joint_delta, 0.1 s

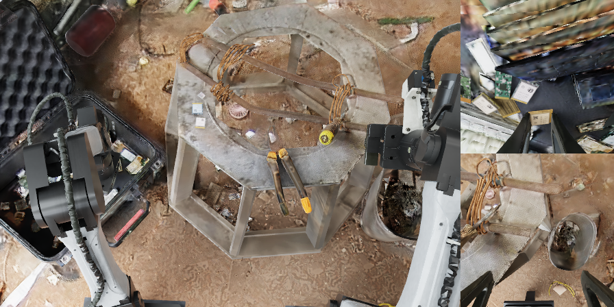R joints -14 77 99 -84 -7 -11, 276 -256 410, 48 0 -88, -2 -100 -1, 93. L joints 17 121 64 -34 -8 -66, 318 330 33, -5 13 -99, 99 -13 -6, 23. Camera -45 7 1096, 39 2 -92, 4 -100 0

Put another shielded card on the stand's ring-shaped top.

L499502494515502499495
